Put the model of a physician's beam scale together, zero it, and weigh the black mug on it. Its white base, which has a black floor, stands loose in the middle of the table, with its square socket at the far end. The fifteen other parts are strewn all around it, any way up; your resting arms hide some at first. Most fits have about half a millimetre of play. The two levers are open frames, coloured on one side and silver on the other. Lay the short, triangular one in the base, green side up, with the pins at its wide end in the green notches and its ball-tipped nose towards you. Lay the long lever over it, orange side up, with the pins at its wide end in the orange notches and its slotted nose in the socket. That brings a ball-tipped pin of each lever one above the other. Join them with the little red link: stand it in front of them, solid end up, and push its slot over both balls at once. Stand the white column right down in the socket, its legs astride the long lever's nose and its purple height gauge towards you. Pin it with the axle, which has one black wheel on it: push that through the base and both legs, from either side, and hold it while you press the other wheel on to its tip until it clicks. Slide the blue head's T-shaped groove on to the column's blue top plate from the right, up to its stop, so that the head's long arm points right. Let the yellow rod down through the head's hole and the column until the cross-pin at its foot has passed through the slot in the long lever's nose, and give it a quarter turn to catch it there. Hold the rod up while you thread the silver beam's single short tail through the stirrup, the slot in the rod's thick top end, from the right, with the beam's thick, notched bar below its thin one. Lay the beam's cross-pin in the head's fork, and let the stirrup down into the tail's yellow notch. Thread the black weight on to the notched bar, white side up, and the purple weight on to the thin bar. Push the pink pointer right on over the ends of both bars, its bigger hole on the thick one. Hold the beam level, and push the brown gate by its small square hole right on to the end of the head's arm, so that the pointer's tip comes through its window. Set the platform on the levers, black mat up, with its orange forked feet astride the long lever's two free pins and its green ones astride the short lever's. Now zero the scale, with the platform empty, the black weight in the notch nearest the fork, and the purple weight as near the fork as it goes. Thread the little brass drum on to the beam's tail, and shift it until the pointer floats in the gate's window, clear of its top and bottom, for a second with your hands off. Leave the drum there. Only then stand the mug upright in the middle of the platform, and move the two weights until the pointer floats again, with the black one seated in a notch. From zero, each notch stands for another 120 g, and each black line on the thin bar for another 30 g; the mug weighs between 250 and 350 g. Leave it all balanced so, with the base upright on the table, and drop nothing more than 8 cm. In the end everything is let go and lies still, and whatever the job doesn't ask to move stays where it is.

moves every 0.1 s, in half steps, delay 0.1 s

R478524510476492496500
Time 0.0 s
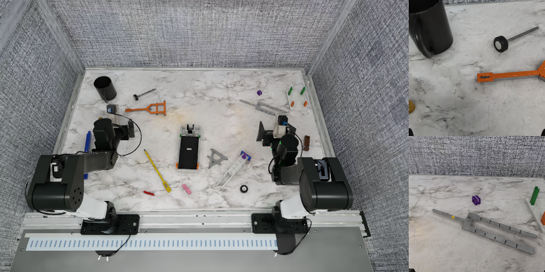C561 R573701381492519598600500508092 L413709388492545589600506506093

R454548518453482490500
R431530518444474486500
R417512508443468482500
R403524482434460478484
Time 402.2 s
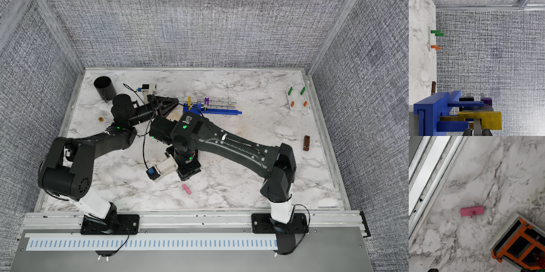C561 R483689321493599485445509583061 L480679386591501542500400502008

R509630485544478450500
R514582500532488468500
R516548511521496477500
R516532518512502482500
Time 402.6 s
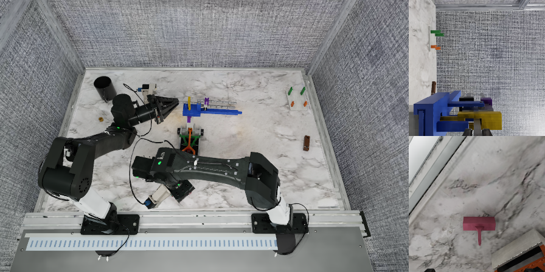C561 R481705314512599503435506576064 L480679386591501542500400502008

R520530516508504483500
R519530511505504485500
R518532510504504483500
R518528505502502484500
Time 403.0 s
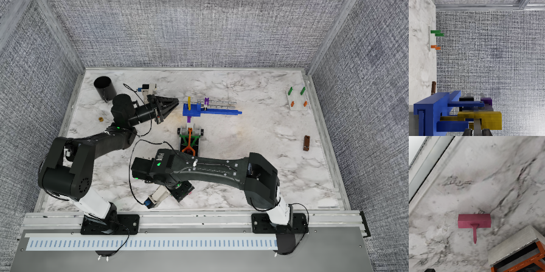C561 R481706315514599506436504577064 L480679386591501542500400502008

R517522504500502488500
R514508500500502493500
R512500500
R508498497
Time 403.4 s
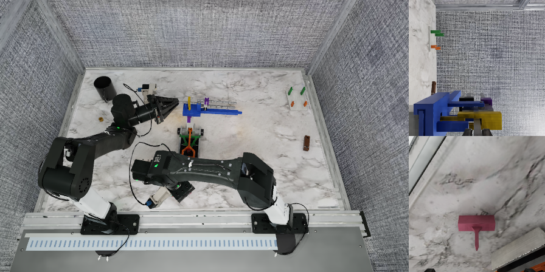C561 R482709316519598507437506577064 L480679386591501542500400502008

R505498497
R503496498
R501496497
R499496498
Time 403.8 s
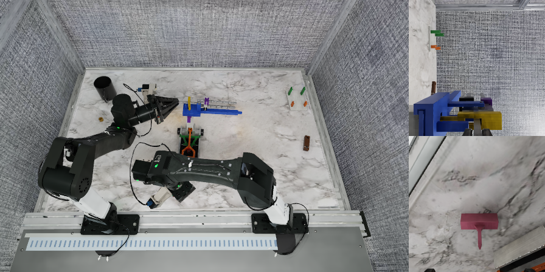C561 R483710316520598507437507578064 L480679386591501542500400502008

R499496498
R499496498
R499496498
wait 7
R500526507508498495500
R503550512515498490500
R501550513515498490500
R496558512512498490500
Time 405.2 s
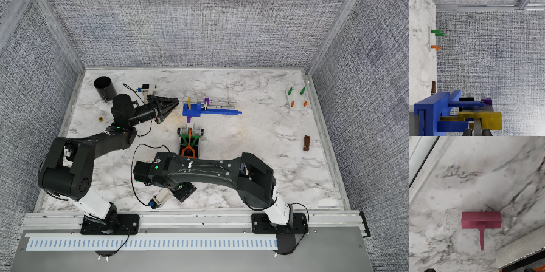C561 R485712317523597509438507578064 L480679386591501542500400502008

R492562510512498490500
R495560508510498489500
R502556506508500490500
R502548506505500492500
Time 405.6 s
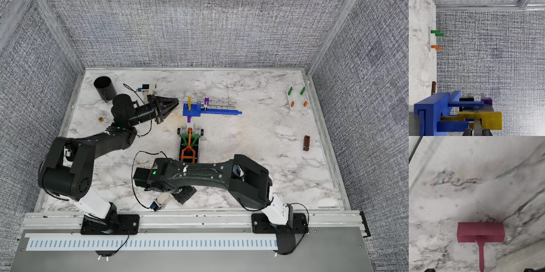C561 R485718318527595514437506578064 L480679386591501542500400502008

R499538506504500495500
R496532505
R496528505
R498526504
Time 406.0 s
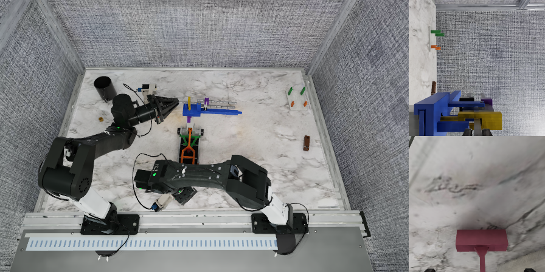C561 R486720318527595515438506578064 L480679386591501542500400502008

R499534506
R499536506
R500532507
R497518507
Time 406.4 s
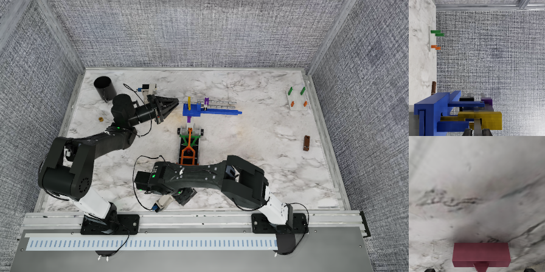C561 R486724318529594515438507578064 L480679386591501542500400502008

R499516506
R503518505
R508522505
R505516504
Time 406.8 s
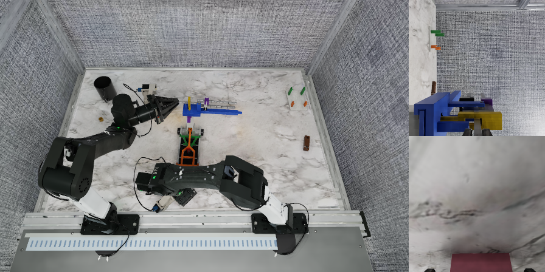C561 R486726318529594516438506578064 L480679386591501542500400502008

R499508506
R496504505
R499502506
R499502506
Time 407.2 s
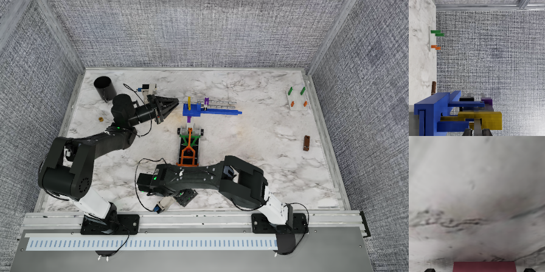C561 R487727318529594516438506578064 L480679386591501542500400502008

R500502504
R500502504
R500502504
hold
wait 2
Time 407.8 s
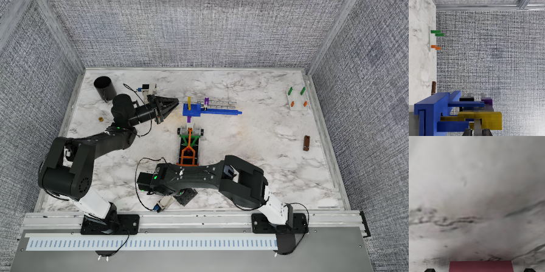C561 R487727319529594516438506578064 L480679386591501542500400502008

hold
R499502498499498498460
R499500498500500500460
R499500498500500500460
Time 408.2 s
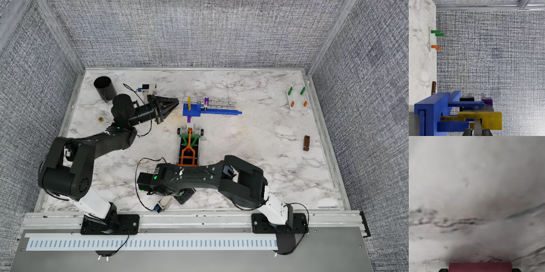C561 R487728319529594516437506578044 L480679386591501542500400503008

R499500498500500500460
R499500498500500500460
R499500498500500500460
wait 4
R495476503500496504490
R489454505502492506490
R484412515507482529490
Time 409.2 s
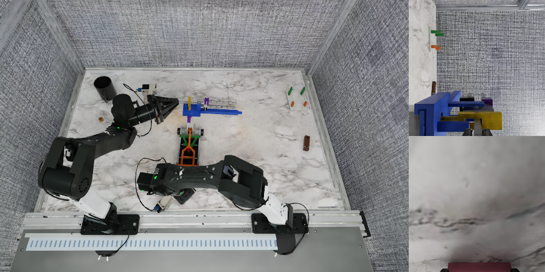C561 R487728319529594516437506577043 L480679386591501542500400503008

R479374523513472549490
R488348536516474576490
R487340554515478593490
R483378577507490600490
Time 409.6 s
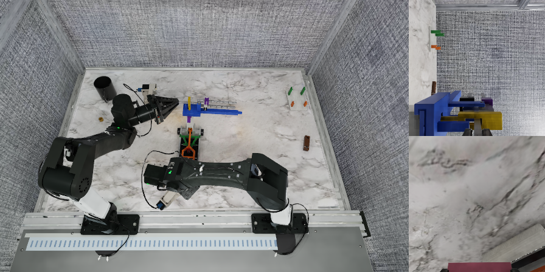C561 R488712322507597522430489570043 L480679386591501542500400503008

R473412594499498601490
R473430606500498603490
R474422607506496605490
R490390602523488609490
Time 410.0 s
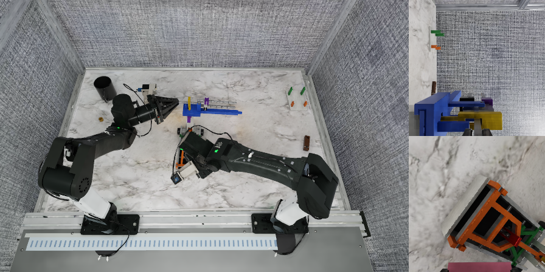C561 R494703338469592523446463575043 L480679386591501542500400503008

R501358597539484613490
R526340581559478607490
R546330563573476598490
R562328529589470583490
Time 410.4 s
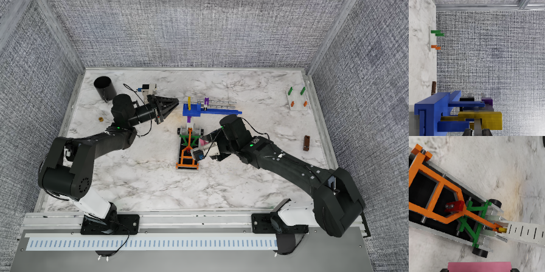C561 R505694354434567534472436571043 L480679386591501542500400503008

R573326503600466571490
R585332474610460553490
R593338456616460539490
R597366480601458523490
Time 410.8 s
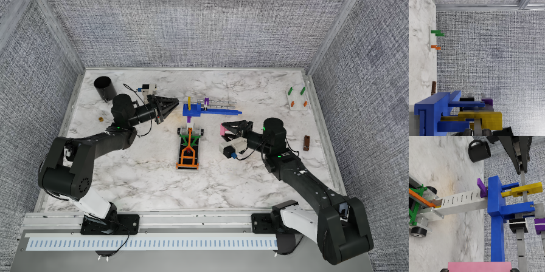C561 R523680359418528549494409542043 L480679386591501542500400503008

R595396508581456512490
R595438534555460500490
R594470546536466493490
R556470531532472491490
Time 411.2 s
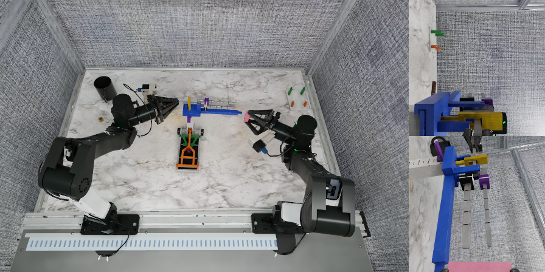C561 R544674369412508547500402517043 L480679386591501542500400503008

R520468523530478490490
R485474517522482493490
R470478520517488494490
R462480522516490495490
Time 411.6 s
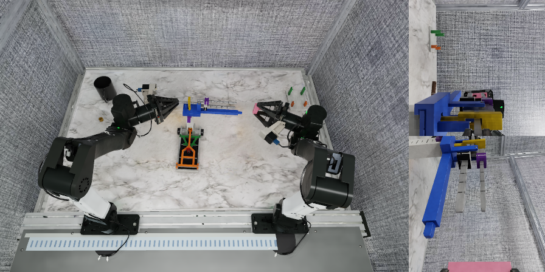C561 R549673376409507541497401510043 L480679386591501542500400503008

R460482523514492496490
R476484518511498498490
R490484511509500499490
R499482503509502499490
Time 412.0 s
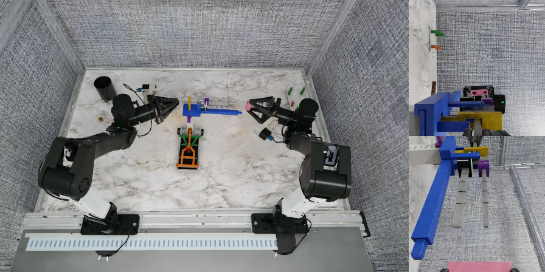C561 R544673378407507536496400508043 L480679386591501542500400503008

R499480503511502498490
R498478501511502498490
R498478501511502498490
R500480500509500499490
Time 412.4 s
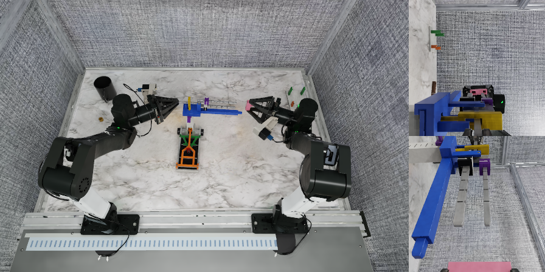C561 R544674379407507536495400508043 L480679386591501542500400503008

R499482498509500499490
R498484497507500500490
R498486497
R498490497
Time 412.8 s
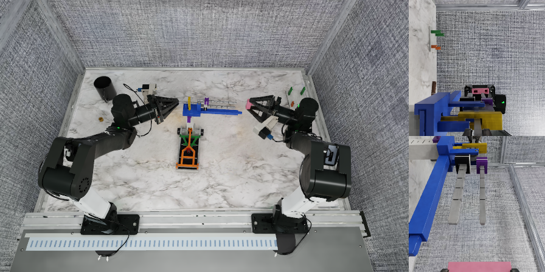C561 R544672379407507537495400505043 L480679386591501542500400503008

R500494496
hold
hold
hold
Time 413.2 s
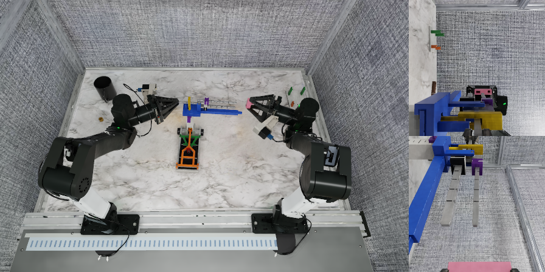C561 R544671379407506537495400503043 L480679386591501542500400503008

R500504500
R500504500
hold
R500504500
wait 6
R494506502500500500490
R487506501503502501490
R481510503
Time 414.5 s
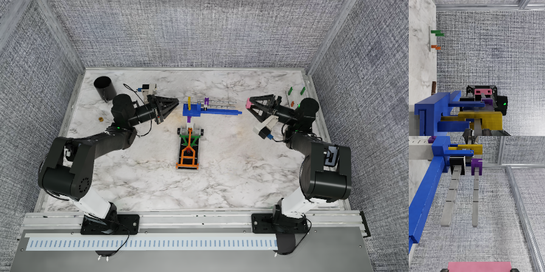C561 R543671379407506537495400504043 L480679386591501542500400503008

R479510504504502502490
R481512507
R484514508502500503490
R488516508
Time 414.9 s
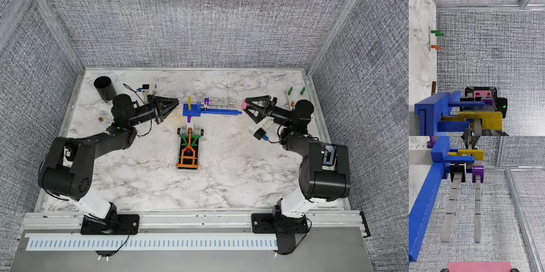C561 R540672379407504537496400502043 L480679386591501542500400503008

R490516507
R491514504
R492514505
R494514506
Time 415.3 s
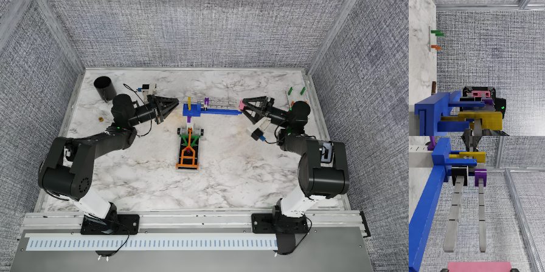C561 R538673379407504536497400501043 L480679386591501542500400503008

R497514507
R499512506
R499514506
R499514506
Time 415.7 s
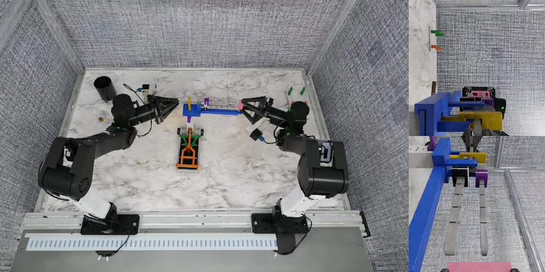C561 R537673379407503537497400501043 L480679386591501542500400503008

R496514505
R498512504
R497506502
R498504501
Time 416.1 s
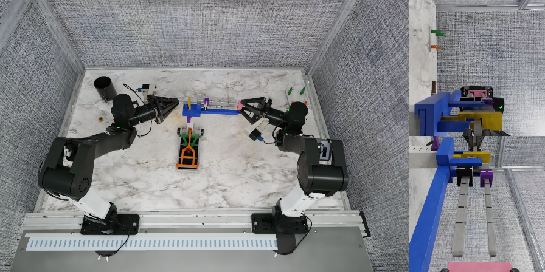C561 R537674379407504537497400503043 L480679386591501542500400503008

R497504502
R497506502
R497506502
R498504501
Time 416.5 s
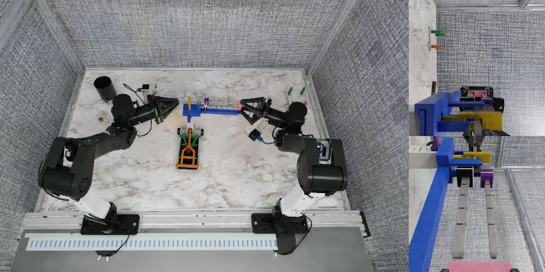C561 R536675379407504537497400502043 L480679386591501542500400503008

R498504501
R498504501
R498504501
R498504501
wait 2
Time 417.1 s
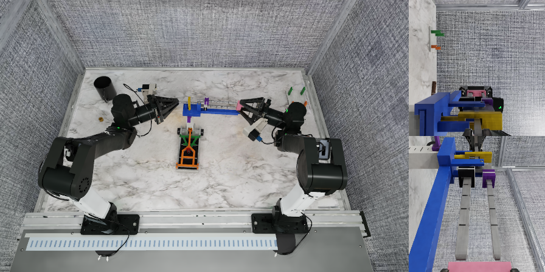C561 R536675380407504537497400503043 L480679386591501542500400503008

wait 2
R498500501500500500490
hold
R497500499
R497500499
hold
R496500500
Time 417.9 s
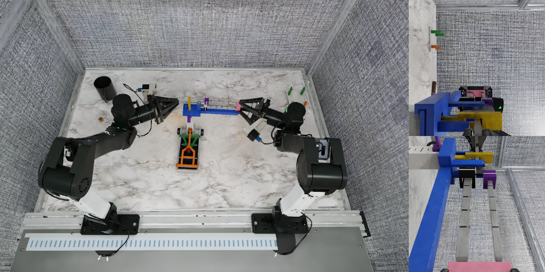C561 R535675380407504537497400502043 L480679386591501542500400503008

hold
R496500500
hold
R497500499
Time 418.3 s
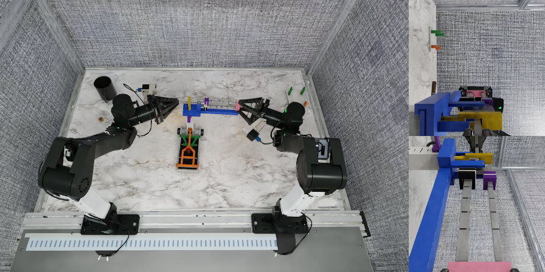C561 R535675380407503537497400502043 L480679386591501542500400503008

R496500500
R496500500
R496500500
hold
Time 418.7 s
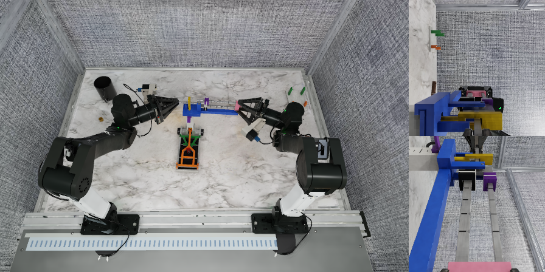C561 R534675380407503537497400502043 L480679386591501542500400503008

R497500499
R496500500
hold
hold
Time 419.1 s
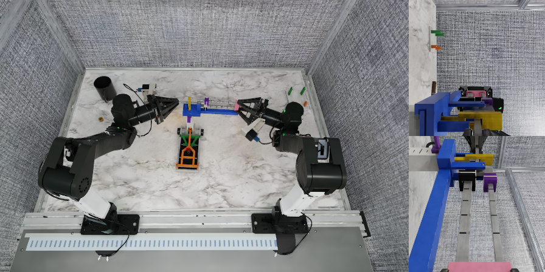C561 R534675380407503537497400502043 L480679386591501542500400503008

R497498499
R496498500
R496498500
R496498500
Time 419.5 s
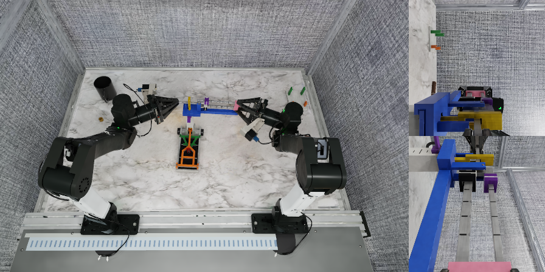C561 R533675380407503537497400502043 L480679386591501542500400502008

R497496499
R496496500
R494496499
R494494499
R494494499
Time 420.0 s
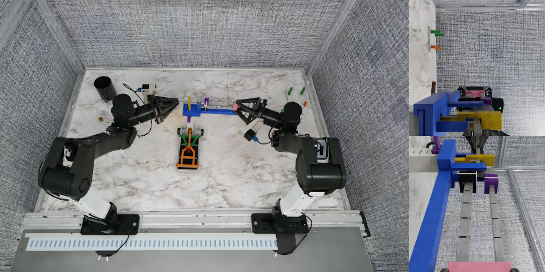C561 R533676380407504537497400503043 L481679386591501542500400502008

R496494498
R494494499
R494494499
R494494499
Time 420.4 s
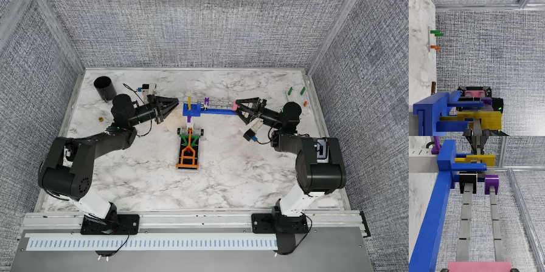C561 R532676380407504537497400503043 L481679386591501542500400502008

R493494497
R493494497
R495494496
R494494494
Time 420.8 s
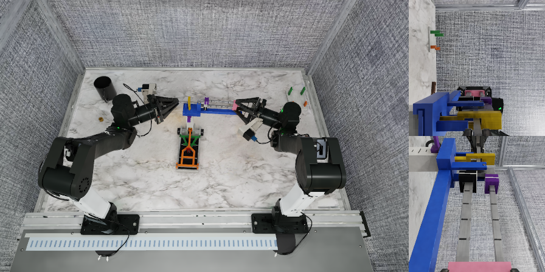C561 R532676380408503538497400503043 L480679386591501542500400502008

R494494494
R495494496
R495494496
R495496496
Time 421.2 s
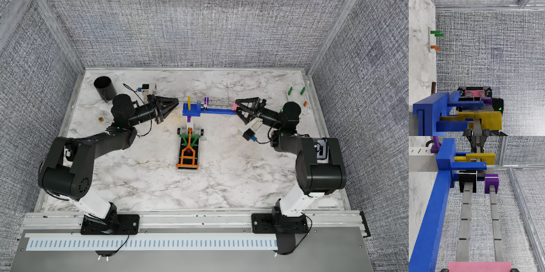C561 R532676380408504538497400503043 L480679386591501542500400502008

R498496497
R498496497
R500500500500500500490
R500500500
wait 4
R499498498
hold
hold
R499498498
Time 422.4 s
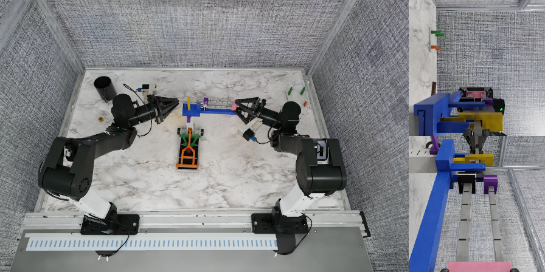C561 R532675380408504538497400503043 L480679386591501542500400503008

hold
hold
hold
hold
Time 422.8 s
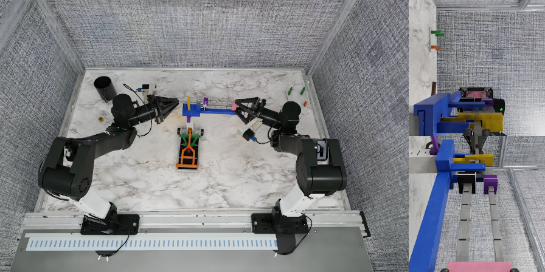C561 R532675380408504538497400503043 L480679386591502542500400503008

hold
R500498500
R500498500500500500506
R500496500
R500498500500500500514
R501498502
R503498501500500500495
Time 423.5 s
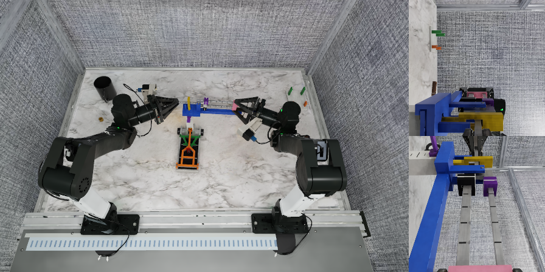C561 R531675379407504537497400503051 L480679386591502542501400503008

R508502505500502500487 L500496500
R508500505500502500492 L500494500
R508500505
R505500504
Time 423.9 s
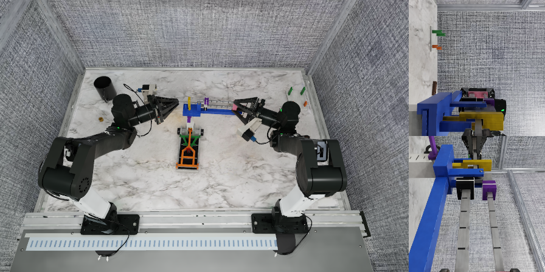C561 R531675379407504537497400503044 L480679386591502542501400503008

R504500502
R502500503500500500509
R502500503500500500509
R502500503500500500506
R502500503
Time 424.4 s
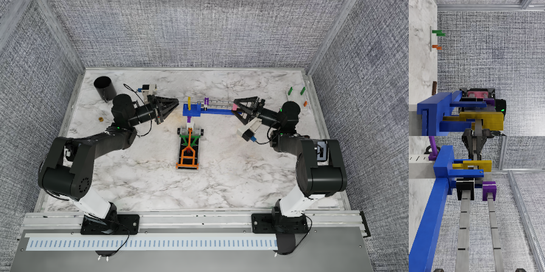C561 R531675379407504536497400503052 L480679386591502542501400503008

R502500503
R502500503
hold
hold
hold
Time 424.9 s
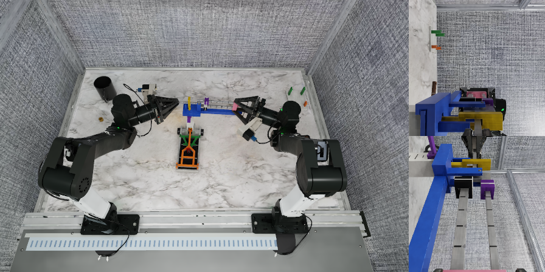C561 R531674379407504537497400503052 L480679386591502542500400503008

hold
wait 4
R510498489500496500500
R519498478502492499500
R543500475498496501500
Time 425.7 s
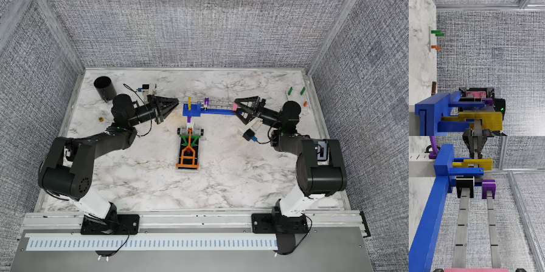C561 R532675379407504536497400503052 L480679386591501542500400503008

R557502470495500503500
R570512476481510507500
R573516484469518511500
R574520493454532518500
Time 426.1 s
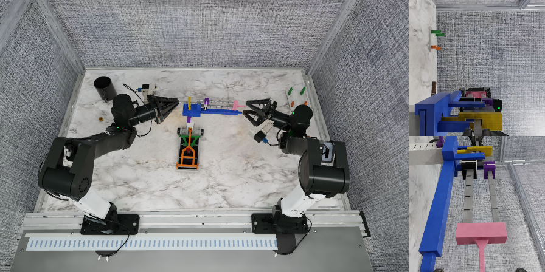C561 R543676378409505540499400509052 L480679386591501542500400503008

R574526500441542524500
R578542502431550530500
R583556506425556534500
R588570500423560535500
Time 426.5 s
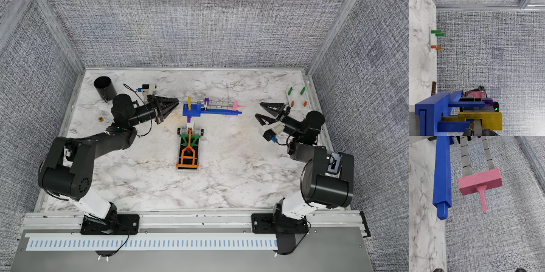C561 R555679378418508556513406532052 L480679386591501542500400503008

R588576493423562535500
R589584479425566539500
R585592466426568541500
R584594460427570542500
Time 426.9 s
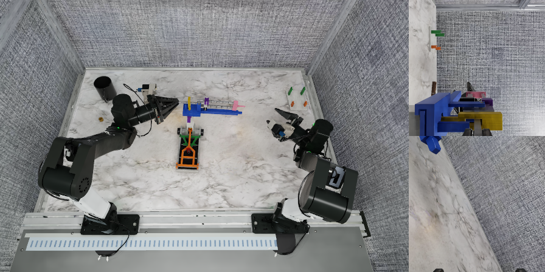C561 R569688378437519575542426553052 L480679386591501542500400503008

R585590459432570542500
R588580462436572544500
R587580461438574545500
R585576462441576545494
